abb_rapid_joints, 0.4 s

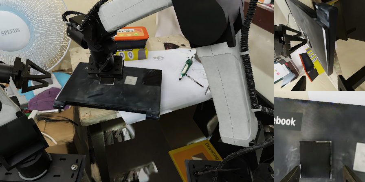R joints 55 120 89 -44 20 52, 309 104 44, 42 -1 -91, 0 -100 1, 64. L joints 46 121 68 -80 55 -113, 264 302 58, 31 -85 -42, 17 48 -86, 47. Camera -196 0 439, 74 1 -67, 3 -100 3
T_ROB_R: MoveAbsJ [54.5,120.4,89.0,-44.4,20.3,51.7], vmax, fine, tool0;
T_ROB_R: g_MoveTo 63.8;
T_ROB_L: MoveAbsJ [45.5,120.9,68.1,-79.8,55.2,-112.8], vmax, fine, tool0;
T_ROB_L: g_MoveTo 47.1;

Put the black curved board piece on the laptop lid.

T_ROB_R: MoveAbsJ [54.5,118.8,94.4,-51.1,20.1,51.7], vmax, fine, tool0;
T_ROB_R: g_MoveTo 64.4;
T_ROB_L: g_MoveTo 47.3;
